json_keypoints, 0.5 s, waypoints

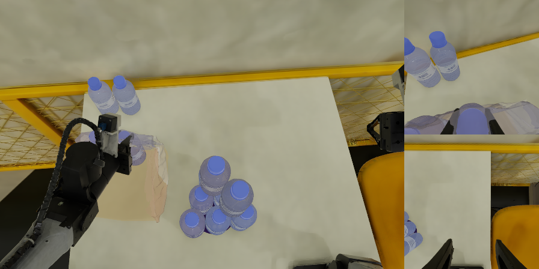R 273 -353 307, 46 0 -89, 0 -100 0, 51. L 360 183 150, 83 -29 -47, -33 -94 0, 30. Camera 68 14 821, 39 -3 -92, -7 -100 0
{"right": {"points": [217.4, -352.9, 413.1, 272.9, -317.6, 306.6, 272.9, -389.0, 306.9]}, "left": {"points": [260.4, 217.9, 206.4, 351.9, 159.0, 149.9, 368.7, 206.3, 150.1]}}

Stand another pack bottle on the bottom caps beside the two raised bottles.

{"right": {"points": [217.6, -352.6, 413.2, 273.3, -317.2, 306.8, 273.4, -389.0, 307.2]}, "left": {"points": [232.0, 213.6, 248.8, 328.9, 168.9, 193.1, 335.6, 187.7, 193.2]}}
